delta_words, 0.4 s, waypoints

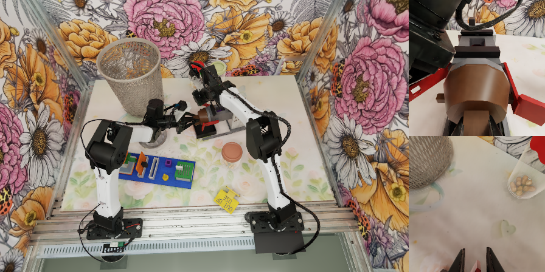R -28 811 690, -42 75 51, 79 2 62, 23. L -37 829 576, 94 22 28, 28 2 -96, 22. Camera 937, 0 86 51, 100 0 0

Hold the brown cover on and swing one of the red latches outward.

R right 28 up 40 near 14 cw 12 tipright 1 close 1 L right 0 tipaway 0 close 8
